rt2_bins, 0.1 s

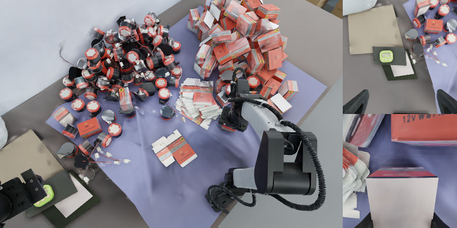R 202 -377 32, 9 -14 -99, -81 -59 0, 52. L 278 279 299, 46 1 -89, 0 -100 -2, 94. Camera 54 0 800, 37 -23 -90, -53 -85 0

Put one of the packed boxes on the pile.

0 128 128 128 128 128 128 130 128 128 128 128 128 128 0
